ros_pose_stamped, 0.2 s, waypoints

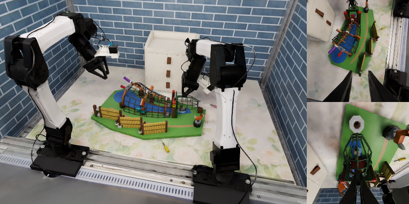R 353 -138 122, -6 24 -97, -99 -15 2, 7. L 251 196 249, 7 -49 -87, -99 -16 1, 36. Camera -467 -153 704, 77 15 -62, 20 -98 0
right_pose: {position: {x: 0.3531, y: -0.1376, z: 0.1225}, orientation: {x: -0.751, y: 0.648, z: 0.102, w: 0.075}}
right_gripper: {position: 0.0067}
left_pose: {position: {x: 0.2514, y: 0.1960, z: 0.2494}, orientation: {x: 0.735, y: -0.627, z: 0.193, w: 0.169}}
left_gripper: {position: 0.0364}

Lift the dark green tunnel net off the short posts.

right_pose: {position: {x: 0.3519, y: -0.1381, z: 0.1339}, orientation: {x: -0.753, y: 0.646, z: 0.098, w: 0.083}}
right_gripper: {position: 0.0000}
left_gripper: {position: 0.0370}
